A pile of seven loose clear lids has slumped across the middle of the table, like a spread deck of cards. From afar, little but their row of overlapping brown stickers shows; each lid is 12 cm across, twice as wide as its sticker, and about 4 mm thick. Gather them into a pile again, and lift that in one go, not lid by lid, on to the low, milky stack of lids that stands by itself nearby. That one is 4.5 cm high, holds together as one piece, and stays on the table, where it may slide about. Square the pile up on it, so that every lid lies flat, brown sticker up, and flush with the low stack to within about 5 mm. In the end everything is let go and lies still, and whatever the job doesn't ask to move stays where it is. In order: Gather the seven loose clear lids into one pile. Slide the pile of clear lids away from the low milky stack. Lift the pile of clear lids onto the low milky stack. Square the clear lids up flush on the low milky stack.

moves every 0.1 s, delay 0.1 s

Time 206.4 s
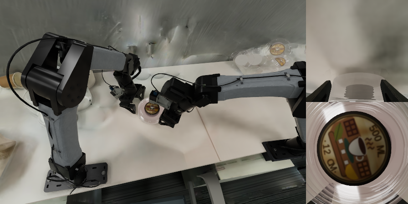C555 R523644329462591514541503591073 L496647342532593483539503592079

R494521510502501495500 L515504505501502497500
R496519511503501496500 L514503503501502497500
R499519513503501497500 L514503500500502496500
R501519515503501497500 L514502497500502496500
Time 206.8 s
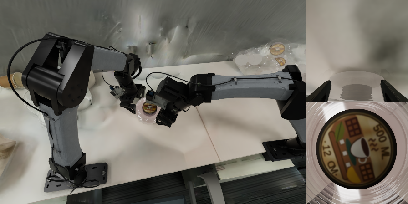C555 R521644329464592513540502592073 L495647343531594485538502592079

R503519517503501497500 L512502493499503496500
R503519518502502497500 L512502493500503496500
R504519516502501497500 L511500493500503495500
R504520512502501497500 L510498496501503495500
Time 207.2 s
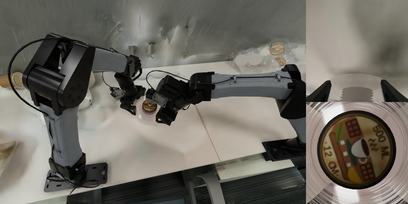C555 R521644331463592514541503591073 L496649341531594483538504592079

R504520510502501496500 L510496499501503495500
R505521510503501496500 L510496499501504495500
R505520510503501496500 L510496500502504495500
R505520510502501496500 L511496501502504495500
R505520510503501496500 L510496500502504495500
R505520510503501496500 L510495500502504495500
R505520510503501496500 L510495500501504495500
R505520510503501496500 L510496499501504495500
R505520510503501496500 L511495501502504495500
R505520510502501496500 L511495501502504495500
R505520509502501496500 L511495501502504495500
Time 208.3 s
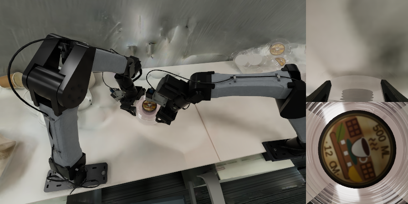C555 R521644331463592514540503592073 L496649341531594484538504593079

R506519509502502496500 L511495500502504495500
R506519509502502496500 L511495500502504495500
R506519509502502496500 L511495500502504495500
R506519509502502496500 L511495500502504495500
R506519509502502496500 L511495500502504495500
R506519509502502496500 L511495499501504495500
R506519509502502496500 L510495499501503495500
R506519508502502496500 L510495499501503495500
R510515505502502496500 L503494501501503495500
R513513502502502496500 L496493504500503495500
R519504496502502496500 L486490509500503495500
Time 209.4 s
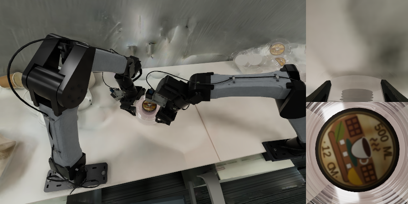C555 R521647331463592514540502592073 L496649341532593484539503592079

R522490492502502497500 L476488514501502497500
R520470489 L473481520504501499500
R500500500500500500500 L500500500500500500500
R500500500 L500500500500500500500
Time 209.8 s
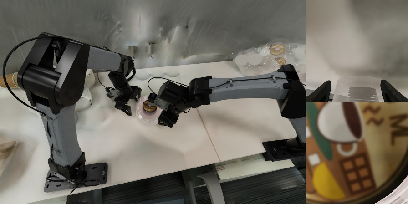C555 R526650332468593515541499591073 L490647340534592479541506591079

R495501499 L499502498
R500501497 L493501503
R500500497 L493501503
R500500497 L493501504
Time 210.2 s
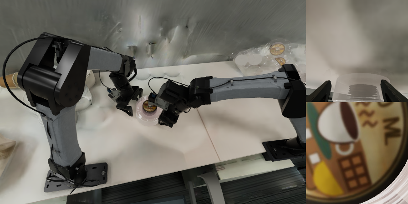C555 R525650332466593516541499591073 L493647339535591478542506591079

R503496494 L489499507500498502500
R506492491 L486497510500498502500
R511485487 L481492517
R516478484 L479488524502499502500
R518465485 L480481530506499502500
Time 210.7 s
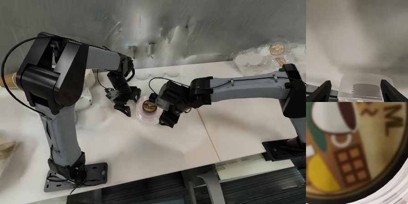C555 R527651331468594515541499591073 L489644338535590475541509591079

R517454485501500503500 L481479531508499504500
R513442485502500507500 L480473527510499506500
R512436485503500509500 L479466527512499508500
R511434486504501510500 L479456526512500511500
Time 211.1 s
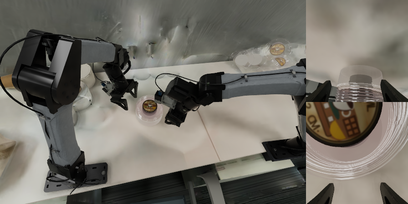C555 R531640330465592516541499591073 L487637342533592478541507591079

R511435487504501511500 L480448525513500513500
R511443488504501510500 L482453523512499513500
R510450489504500510500 L483459520511499512500
R507466490503500507500 L486474517509498509500
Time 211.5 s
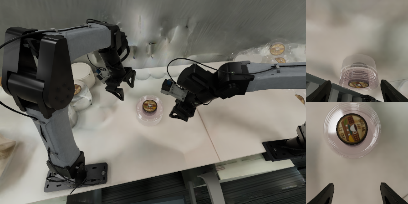C555 R533624328456587520541500591073 L483623346525595484541505591079

R506478491502500504500 L489486515507498507500
R505486491 L490492512505498506500
R505488491 L491493511505498505500
R504487491 L492493511505499504500
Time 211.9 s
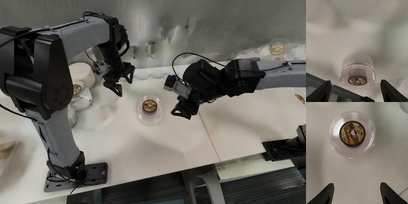C555 R533621328454586521541499591073 L482621346523596486540504591079

R504487490 L493493511505499504500
R504487491 L493493511505499504500
R504487491 L493493511505499504500
R504487491 L493493511505499504500
R504487491 L493493511504499504500
R504487491 L494495509504499503500
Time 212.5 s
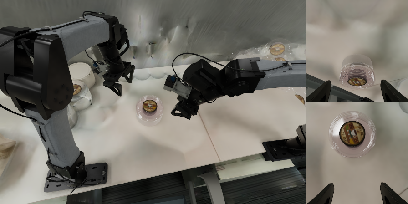C555 R533621328454586522541499591073 L482620347522597487540503591079

R504488492 L495498506502498502500
R504489494 L495499504
R504489494 L496499504
R504488494 L496499504
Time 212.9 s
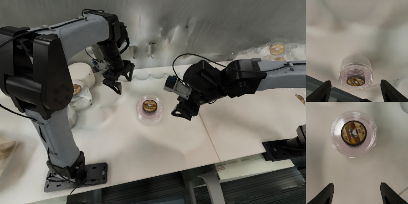C555 R533621328454586522541499591073 L481619348521597489540502592079

R504488494 L496499504
R503489494 L496499504
R503489494 L496499504
R503489494 L496499504
R503489494 L498499503
R503489494 L499499502
R503490495 L499500502
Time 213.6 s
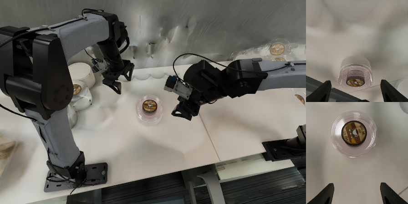C555 R533620327453586522541499591073 L481619348520597489540502592079

R503494497 L499500502
R503498499
R502499499
R502499499
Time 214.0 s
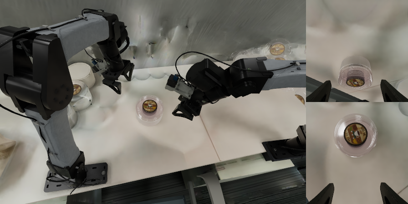C555 R534619326453585522541500591073 L481619349520597490540502592079

R502499499
R502499499
R502499499
R502499499
R502498499
R501498499
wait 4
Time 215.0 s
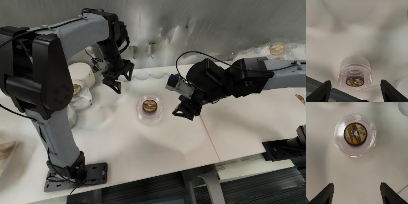C555 R534618326452585522541500591073 L481619349520597490540502592079

hold
hold
hold
hold
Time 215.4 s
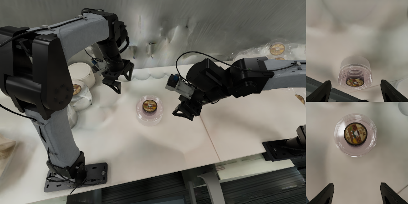C555 R534618326452585522541500591073 L481619349520597490540502592079

done
